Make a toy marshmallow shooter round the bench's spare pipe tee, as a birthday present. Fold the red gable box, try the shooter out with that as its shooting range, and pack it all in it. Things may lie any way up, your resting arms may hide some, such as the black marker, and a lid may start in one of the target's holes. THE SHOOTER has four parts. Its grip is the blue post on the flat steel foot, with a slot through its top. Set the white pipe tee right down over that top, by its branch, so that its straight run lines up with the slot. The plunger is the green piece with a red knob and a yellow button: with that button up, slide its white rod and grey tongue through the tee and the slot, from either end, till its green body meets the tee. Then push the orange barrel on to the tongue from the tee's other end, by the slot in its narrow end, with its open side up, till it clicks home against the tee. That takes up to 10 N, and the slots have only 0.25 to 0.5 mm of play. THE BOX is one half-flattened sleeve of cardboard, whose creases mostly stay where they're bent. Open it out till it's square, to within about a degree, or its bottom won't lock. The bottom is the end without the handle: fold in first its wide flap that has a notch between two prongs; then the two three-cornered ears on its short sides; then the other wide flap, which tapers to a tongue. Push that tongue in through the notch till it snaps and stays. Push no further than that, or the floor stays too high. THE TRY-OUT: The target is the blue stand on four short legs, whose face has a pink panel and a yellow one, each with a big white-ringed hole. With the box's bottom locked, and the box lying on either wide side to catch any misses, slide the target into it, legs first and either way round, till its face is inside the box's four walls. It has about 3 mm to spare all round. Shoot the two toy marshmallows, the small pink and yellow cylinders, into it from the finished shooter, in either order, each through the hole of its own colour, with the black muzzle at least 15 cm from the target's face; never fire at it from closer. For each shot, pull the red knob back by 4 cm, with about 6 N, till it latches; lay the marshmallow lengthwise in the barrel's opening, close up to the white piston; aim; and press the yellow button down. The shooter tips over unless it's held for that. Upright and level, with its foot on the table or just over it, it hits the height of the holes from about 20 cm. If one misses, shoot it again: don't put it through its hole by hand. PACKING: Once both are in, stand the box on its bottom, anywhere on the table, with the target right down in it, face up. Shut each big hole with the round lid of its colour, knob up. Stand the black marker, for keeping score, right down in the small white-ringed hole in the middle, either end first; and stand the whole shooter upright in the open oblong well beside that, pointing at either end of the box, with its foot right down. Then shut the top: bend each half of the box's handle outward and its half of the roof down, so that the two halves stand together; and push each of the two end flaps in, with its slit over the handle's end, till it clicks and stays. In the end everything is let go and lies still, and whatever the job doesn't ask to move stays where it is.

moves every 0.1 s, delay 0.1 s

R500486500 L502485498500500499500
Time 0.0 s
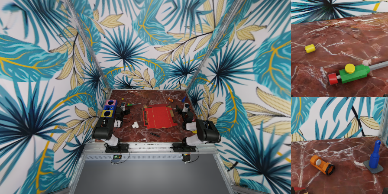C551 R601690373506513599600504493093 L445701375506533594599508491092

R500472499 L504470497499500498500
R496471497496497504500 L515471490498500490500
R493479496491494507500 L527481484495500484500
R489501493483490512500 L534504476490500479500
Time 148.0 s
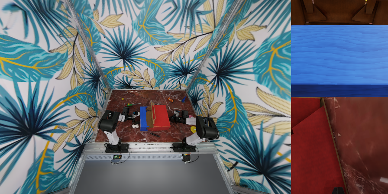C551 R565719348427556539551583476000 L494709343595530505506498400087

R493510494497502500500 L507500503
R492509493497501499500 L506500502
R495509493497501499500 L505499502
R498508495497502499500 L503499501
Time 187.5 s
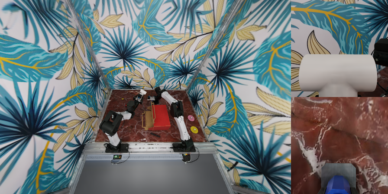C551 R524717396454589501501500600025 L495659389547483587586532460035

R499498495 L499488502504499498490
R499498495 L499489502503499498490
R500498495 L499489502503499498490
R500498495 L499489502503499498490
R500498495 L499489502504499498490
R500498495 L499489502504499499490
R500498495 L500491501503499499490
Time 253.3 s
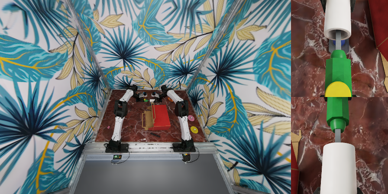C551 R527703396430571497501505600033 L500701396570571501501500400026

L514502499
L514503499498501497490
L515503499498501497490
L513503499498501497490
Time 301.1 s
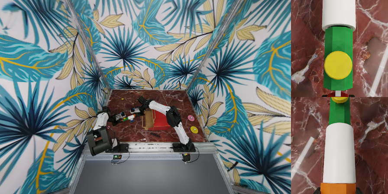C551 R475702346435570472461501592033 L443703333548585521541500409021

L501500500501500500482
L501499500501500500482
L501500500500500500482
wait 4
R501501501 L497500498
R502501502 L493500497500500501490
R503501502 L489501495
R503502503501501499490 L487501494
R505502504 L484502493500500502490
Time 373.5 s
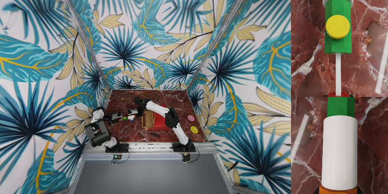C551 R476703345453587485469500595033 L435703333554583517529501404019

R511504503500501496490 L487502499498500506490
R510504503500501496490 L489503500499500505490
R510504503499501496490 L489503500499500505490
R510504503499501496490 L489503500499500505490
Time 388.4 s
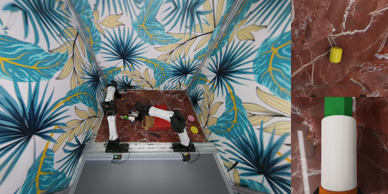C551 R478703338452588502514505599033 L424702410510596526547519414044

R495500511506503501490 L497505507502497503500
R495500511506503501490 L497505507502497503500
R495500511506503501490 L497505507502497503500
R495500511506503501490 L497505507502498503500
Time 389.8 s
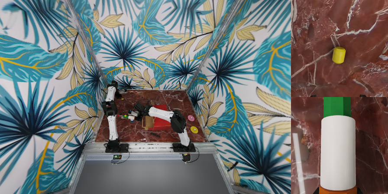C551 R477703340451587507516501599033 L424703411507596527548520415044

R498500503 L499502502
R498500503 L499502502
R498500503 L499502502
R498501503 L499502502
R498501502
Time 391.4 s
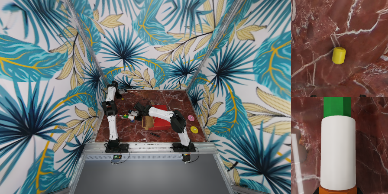C551 R477703340451587508517500599033 L424704412507596527548520415042

L507528512502516500495
L508530511501515500500
L509525510502512499500
L508521508501509499500
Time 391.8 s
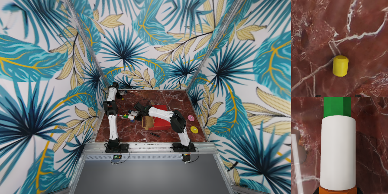C551 R477703340451587508517500599033 L424712414508596526539521410035

L507516507502507498500
L506514505501505498500
L506512504501504498500
L506511502500504498500
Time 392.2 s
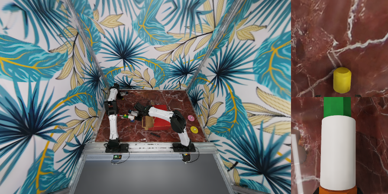C551 R477703340451587508517500599033 L425716417509596527535522409035

L506512501500503498500
L506513501499503498500
L506514501499503498500
L506512501499503498500
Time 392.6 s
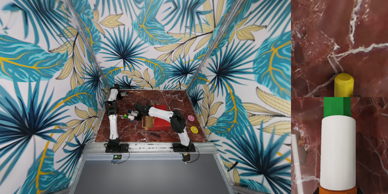C551 R476703341451587508517500599033 L425719417509596527535522409035

L505506501500503498500
L505500502501503499500
L504498502502503499500
L504498501502503499500
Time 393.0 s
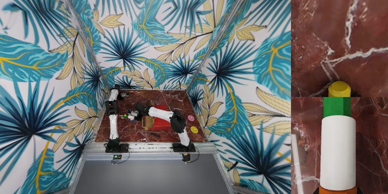C551 R476703341451587508517500599033 L426722417509596526535521409035

L504498500501503498500
L504498499500503498500
L504498499500503498500
L504497499500503498500
L504497499500503498500
L504498499500503498500
L504498499500503498500
L504498499500503498500
L504498499500503498500
L504498499500503498500
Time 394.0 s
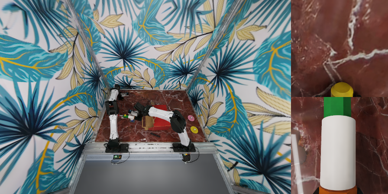C551 R476703341451587508516500599033 L426722418509596527535522409035

L504498499
L502498499
hold
hold
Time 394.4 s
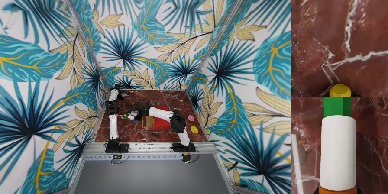C551 R476703341451587508516500599033 L427722418511596526533521408035

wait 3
R501500500500500500524 L500500500500500500495
R501500500500500500524 L501500500500500500495
R501500500500500500521 L500500500500500500490
L500500500500499500490
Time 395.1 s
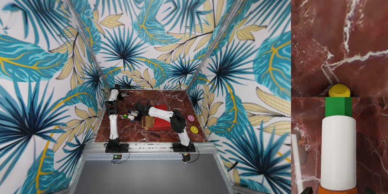C551 R476703340451587508516500599055 L427721418512596526533521408028

L500500500500499500490
L500500500500500500490
L500500500500500500490
L500499500500499500491
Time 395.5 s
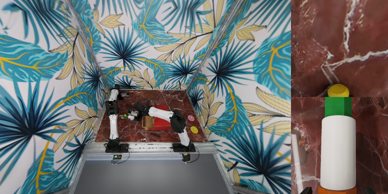C551 R476703341451587508516500599056 L427721418512596526533521408020

L500500500500499500495
L500500500500499500495
L500500500500500500495
L500500500500500500505
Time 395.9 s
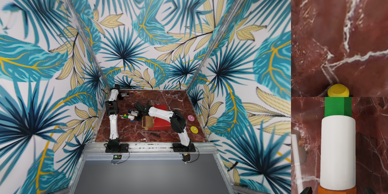C551 R476703341451587508516500599056 L427721418512596526533521408020

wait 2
R504489499 L499488496
R507479498 L498477492
R511468498 L509467484500501500500
R511456498 L521457476500503500500
R513445499502500504500 L530453473500504500500
R517443498502500506500 L537452478502506501500
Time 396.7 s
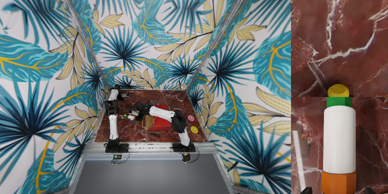C551 R480699340453588507517501599056 L429718412513597522531517407020

R521447496501500506500 L539460480502506501500
R517460495501500505500 L527473482500504500500
R519466492500499504500 L523477479499502500500
R523470490499499504500 L523476476499502501500
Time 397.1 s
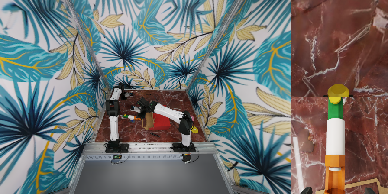C551 R484684341447584510518499598056 L443709407515597521523517404020

R527468487498499504500 L527472472499503501500
R522471489499499504500 L523470479
R522469488499498505500 L525470477501503501500
R525471486499498505500 L523473473500502501500
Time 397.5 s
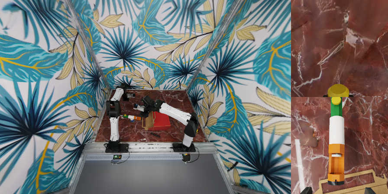C551 R491675339444582511518500598056 L451705400516597517517515403020

R530471484499499505500 L524474467498502501500
R523474485499499505500 L517476473
R523473485500498505500 L519475471499502501500
R525474484500498505500 L519476467499502502500
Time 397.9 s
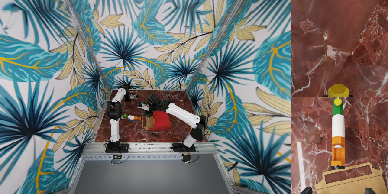C551 R498666337439579512518500598056 L459701393517597514512512401020

R530475480499498505500 L521477462498503502500
R524478482499498505500 L517478468499502502500
R524477481500498505500 L515478468499502502500
R525480480500498505500 L513480465499502502500
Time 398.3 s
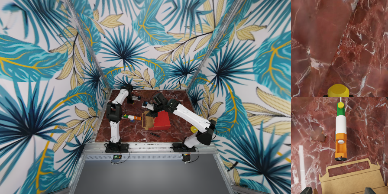C551 R506658334435575513518499598056 L468696384518598511505510401020

R530481477499498505500 L514480458498503503500
R525483480499498505500 L510482465499502503500
R515488486499498503500 L511481464499503503500
R505497491 L509483462499502503500
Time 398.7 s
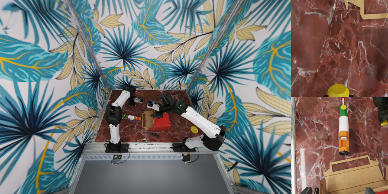C551 R514652329431571514518499598056 L474693374518598507498507400020

R501503493 L509484455498503503500
R500503495 L506485463499502503500
R500503495 L505485462499503503500
R499503495 L503487461498503503500
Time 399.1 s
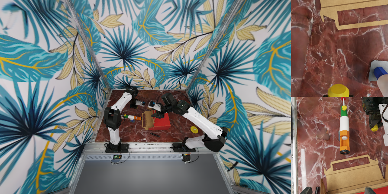C551 R515651328431571513518499598056 L479689363517598504492505400020

R499502496 L502489456498503504500
R499502496 L501488461498502504500
R499502496 L498489467499501503500
R499502496 L495492472499500503500
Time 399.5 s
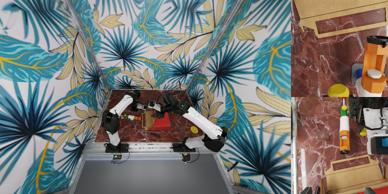C551 R515651328431571513518499598056 L483687352516599500485502401020

R499502496 L493495474499500504500
R499502496 L494494477500500503500
R499502497 L494494480500500503500
R499502498 L493494483
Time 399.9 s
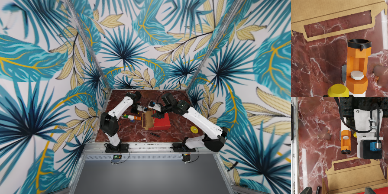C551 R515651328431571512517500599056 L483686346515599498482500402020

R499502498 L493495484500499503500
R499502498 L493495484500499503500
R500502498 L493495483
R500502498 L493495485
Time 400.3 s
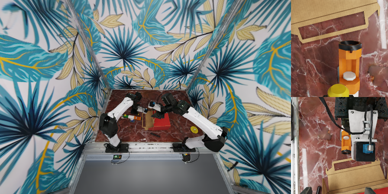C551 R515651328430571512517500599056 L484685343515599497481500402020

R500502499 L492496488501499503500
L492496491501498502500
L492497493501498502500
L492497493501498502500
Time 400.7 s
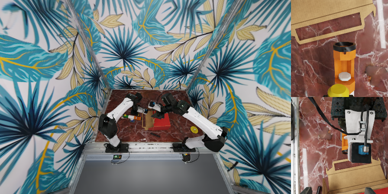C551 R515651328431571511517500599056 L484685342515599496480499402020

L492497493501498502500
L492497493501498502500
L492497493501498502500
L492497493501498502500
L492496493501498502500
L494496495502498502500
L496497498
L497500498
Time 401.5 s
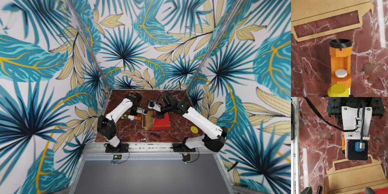C551 R515652327431571511517500599056 L483684340514599498481500402020

L497501498
L498501498
hold
hold
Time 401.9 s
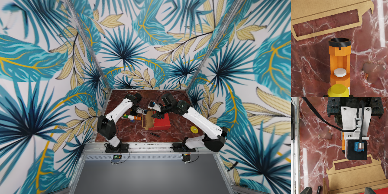C551 R515652327431571511516500599056 L482684340513599497482500402020

hold
hold
hold
hold
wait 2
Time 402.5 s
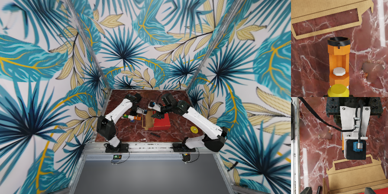C551 R515652327431571511516500599056 L482684340513599498482500402020

hold
L502508501
L504515500
L505515501
L506513503
L506511505
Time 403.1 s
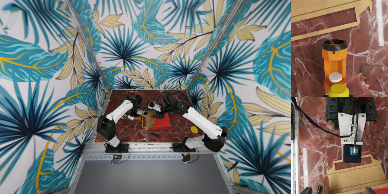C551 R515652327431571511516500599056 L482688338512599497482499402020

L505512504
L504511504
L504507505
L503507505
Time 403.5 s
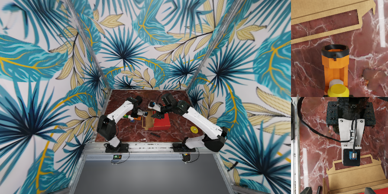C551 R515652327431571511516500599056 L483691339512599497482500402020

L503509503
L502511502
L502510502
L502506503
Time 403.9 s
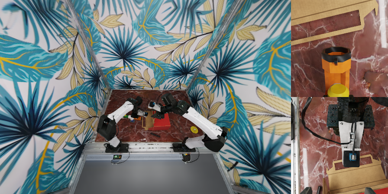C551 R515652327431571511516500599056 L484693339512599498482500402020

L502504504
L502503503
L501503503
L501503502
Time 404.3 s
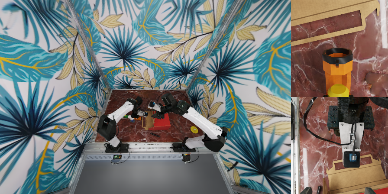C551 R515652327431571511516500599056 L484694339513599499482501402020

L501503502
L501503502
L501503502
L501503502
L501503502
L501503501
L500503501
L500503501
L500503500
L500503500
L500507500
L500511500
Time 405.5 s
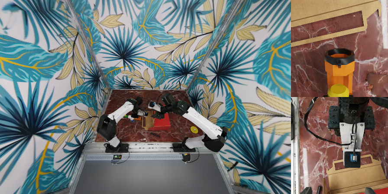C551 R515652327431571511516500599056 L484694340513599499482502402020

L500511500
L500512500
L500511501
L500512500
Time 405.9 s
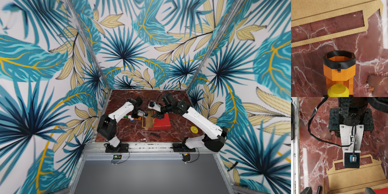C551 R515652327431571511516500599056 L484696339513599499482501402020

L500512500
L500513500
L500513500
L500510501
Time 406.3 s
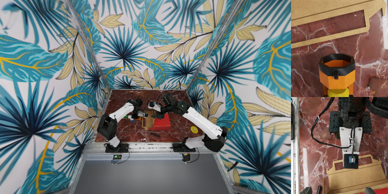C551 R515652327431571511516500599056 L484699339513599499482501402020

L500506501
L500504501
L500504500
L499504499
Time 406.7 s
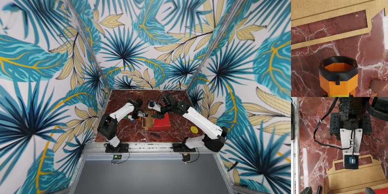C551 R515652327431571511516500599056 L484700340513599499482502402020

L499504499
L499504499
L499504499
L499504499
L499504499
L499504499
L499504499
L499502499
hold
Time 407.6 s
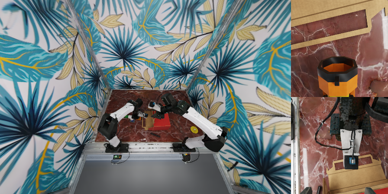C551 R515652327431571511516500599056 L484701340513599499482501402020

hold
hold
L500500500499500500518
L500500500499500500518
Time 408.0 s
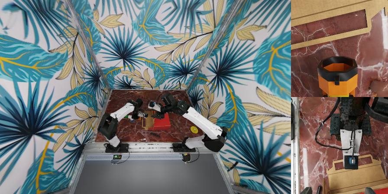C551 R515652327431571511516500599056 L484701340513599498482501402023

L500500500499500500512
hold
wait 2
L501487499
L501476499
